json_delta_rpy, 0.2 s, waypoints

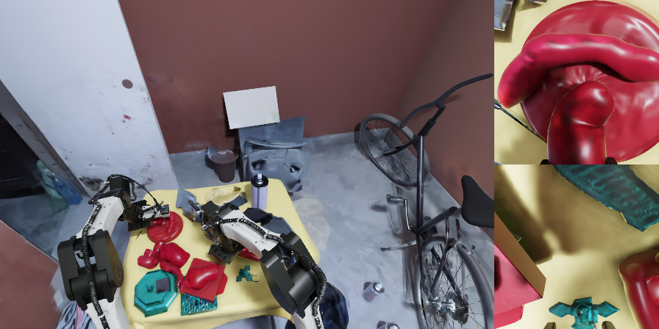R 300 -9 69, -1 -1 -100, 71 -70 0, 28. L 466 289 70, 29 -21 -93, -95 -12 -27, 32. Camera -63 -48 889, 69 -4 -72, -8 -100 -2

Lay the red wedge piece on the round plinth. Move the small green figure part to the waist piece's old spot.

{"right": {"position": {"x": -34.4, "y": -40.8, "z": 6.3}, "rotation": {"roll": 0.7, "pitch": -1.0, "yaw": 6.9}}, "left": {"position": {"x": -0.3, "y": 6.2, "z": -25.9}, "rotation": {"roll": -0.2, "pitch": 1.4, "yaw": 0.8}, "grip": 0.23}}
